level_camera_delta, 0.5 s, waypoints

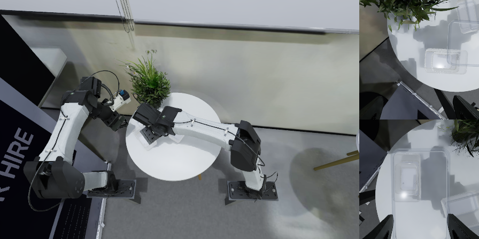R -126 736 352, -29 90 32, 76 2 65, 71. L -275 704 401, 29 92 26, 69 -1 -72, 90. Camera 886, -2 87 48, 100 2 0

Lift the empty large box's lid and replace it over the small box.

R466528508498500494495 L455490515502508499501
